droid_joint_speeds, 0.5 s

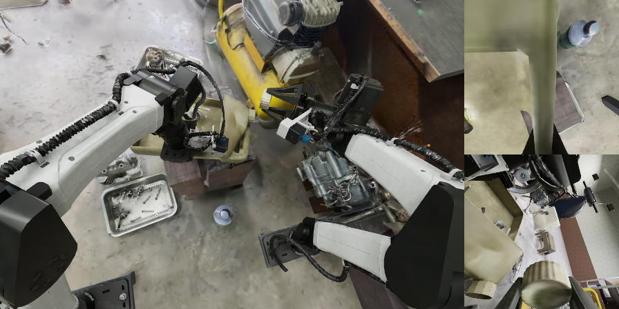R joints -23 80 37 11 -76 -99, 333 -232 516, 57 81 -13, 39 -12 91, 44. L joints -40 122 98 -66 13 70, 286 -26 388, -14 -18 -97, -93 37 7, 9. Camera 88 -22 928, 30 -20 -93, -25 -96 13

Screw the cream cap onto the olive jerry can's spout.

[0.00, 0.00, -0.01, 0.00, 0.00, 0.00, 1.00, 0.04, -0.05, 0.09, -0.11, 0.06, 0.09, 1.00]
